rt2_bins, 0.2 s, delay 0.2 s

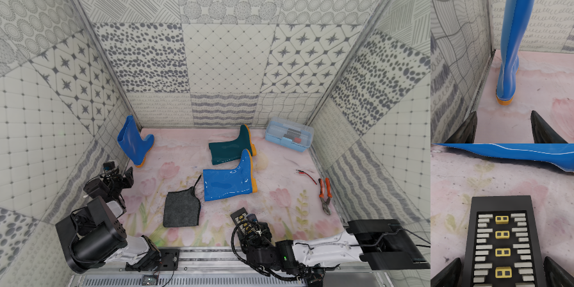R 107 -87 13, 65 34 -67, 44 -90 -3, 92. L 338 494 128, 96 10 -27, 10 -99 1, 61. Camera -43 64 801, 63 -1 -77, 0 -100 1

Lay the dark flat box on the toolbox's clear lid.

0 128 128 128 127 128 128 156 128 128 128 128 128 128 82
